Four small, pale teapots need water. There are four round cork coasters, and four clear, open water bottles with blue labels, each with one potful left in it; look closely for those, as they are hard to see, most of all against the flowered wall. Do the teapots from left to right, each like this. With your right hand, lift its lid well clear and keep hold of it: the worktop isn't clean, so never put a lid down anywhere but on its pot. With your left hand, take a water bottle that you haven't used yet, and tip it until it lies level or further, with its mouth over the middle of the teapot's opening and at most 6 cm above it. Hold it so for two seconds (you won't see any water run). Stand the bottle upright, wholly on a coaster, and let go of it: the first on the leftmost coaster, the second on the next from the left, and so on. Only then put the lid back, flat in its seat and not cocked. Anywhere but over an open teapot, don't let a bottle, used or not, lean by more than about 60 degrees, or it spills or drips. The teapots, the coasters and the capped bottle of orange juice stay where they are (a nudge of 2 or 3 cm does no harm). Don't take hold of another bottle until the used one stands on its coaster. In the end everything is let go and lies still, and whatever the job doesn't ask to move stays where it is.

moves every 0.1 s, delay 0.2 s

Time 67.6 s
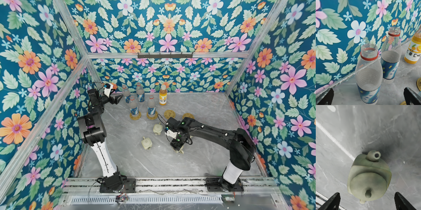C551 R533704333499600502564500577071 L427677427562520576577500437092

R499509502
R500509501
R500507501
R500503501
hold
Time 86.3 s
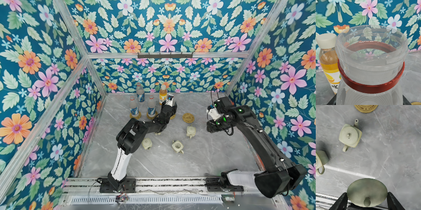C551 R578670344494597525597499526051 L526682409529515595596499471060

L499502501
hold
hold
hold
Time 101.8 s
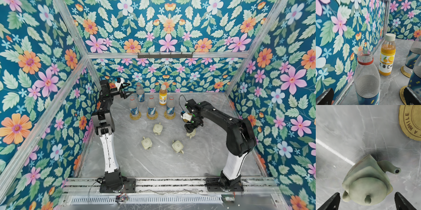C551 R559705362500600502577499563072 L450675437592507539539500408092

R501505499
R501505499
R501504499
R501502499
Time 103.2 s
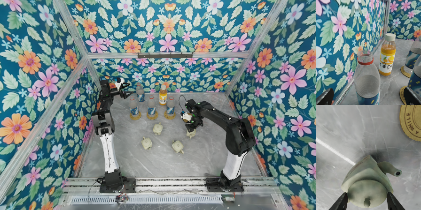C551 R559706363500600501577500563051 L450675437592507539539500408092

R501501498
R501501498
R501501498
R501501498
R501501498
R501501498
R501501498
R501501498
R500492499502500501490
R499483501505500502490
R499471501508501503490
R498458502512501505490
R503449497512505506490
R509446491511509507490
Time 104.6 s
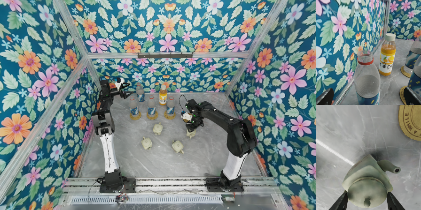C551 R559702363498600505578498563051 L450675437592507539539500408092

R523456483505516505490 L508505507502498501500
R535466477499522504490 L516510514503497501500
R547477473494529502490 L527519517502497500500
R553485470491532500490 L535528517
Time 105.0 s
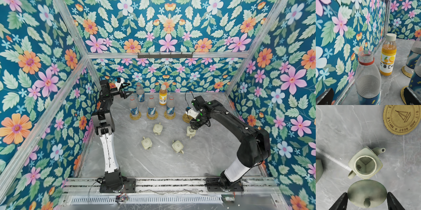C551 R563689359494599514583497556051 L450675437591507540540501408092

R554491469490532499490 L536531514498500499500
R553494470490531498490 L533529512
R543495476493526499490 L523520510499500500500
R534495482495521499490 L516512508500500500500
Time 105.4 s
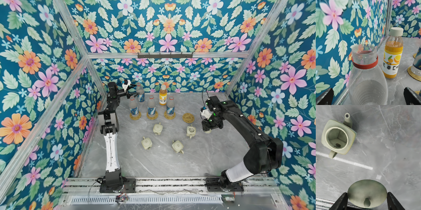C551 R581686352499600506596500528051 L461685442591507540540501408092

R519494489498513499490 L508503505
R508494494500507499490 L503500503
R502493497501503500490
R501493498
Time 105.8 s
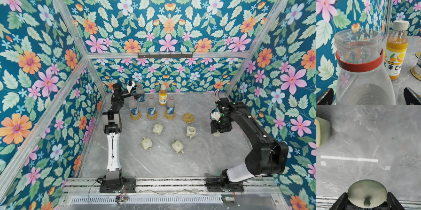C551 R591687347500600500600500508051 L467689444592508539539501408092

R501492499
R501492499 L501502500
R501493499
R501495501
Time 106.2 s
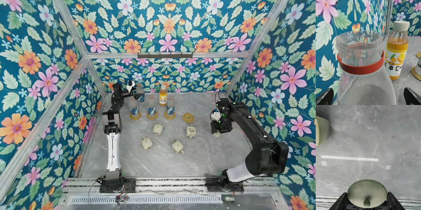C551 R592687346500600499600500507051 L466689444592507540540501408092

R501496502
R500498503
R500497503
R500498503
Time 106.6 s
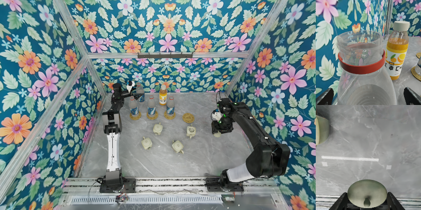C551 R592686346500600500600500506051 L466689444592507540540501408092

R500499502
hold
hold
hold
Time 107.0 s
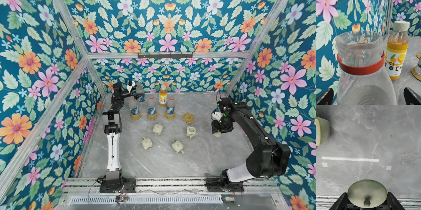C551 R592685346500600500600500506051 L467689444592507540540501408092

L500501500499500500460
L500501500499500500460
L500501500499500500473
L500501500499500500487
L500501500499500500487
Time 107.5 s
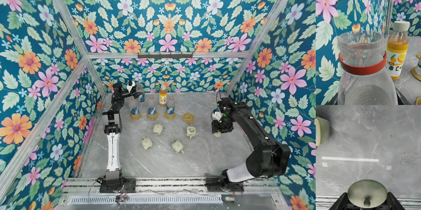C551 R592685346500600500600500506051 L467689444592507540540501408059

L500501500499500500488
hold
L500489499501500500490
L500476498502500500490
L503453498507500501490
L507430497512500502490
L517406492518501503490
L525383487525502505490
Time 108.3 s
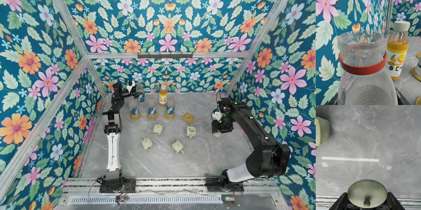C551 R592685346500600500600500505051 L467689444591508540540500408059

L535373478530503505490
L541375471531503505490
L546391466528503505490
L549408464525502504490
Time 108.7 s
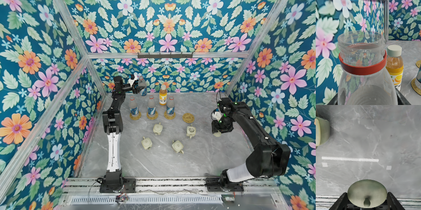C551 R592685346500600500600500505051 L475666442592505538537515408059

L552427464522502504490
L555437464521501503490
L559446463521502502490
L563451462521502501490
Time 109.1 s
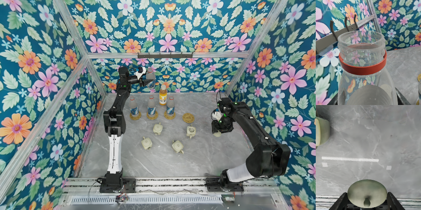C551 R592685346500600500600500505051 L494642433595501532530537412059

L565461461520502501490
L565469461520502500490
L563480460519502500490
L560485461519503500490
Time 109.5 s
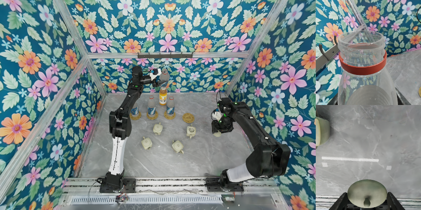C551 R592685346500600500600500505051 L518637422597500525522548415059

L555492460517503500490
L550496458517503500490
L543506456515502501490
L537510455515502501490
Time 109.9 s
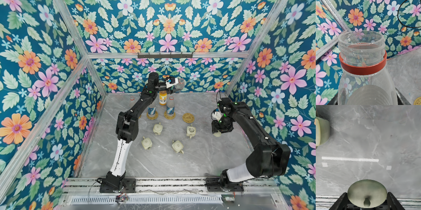C551 R592685346500600500600500505051 L542645410599503517513554417059

L527512456516502501490
L521513458517501501490
L512517462520500502490
L508520466523500503490
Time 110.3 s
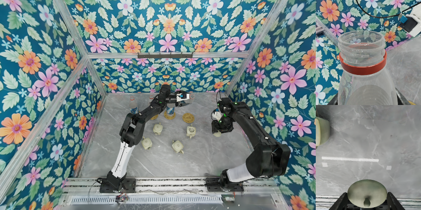C551 R592685346500600500600500505051 L556664395599512511502555416059

L503523471528500503490
L500525477531500504490
L498514488536500503490
L498503498541500502490
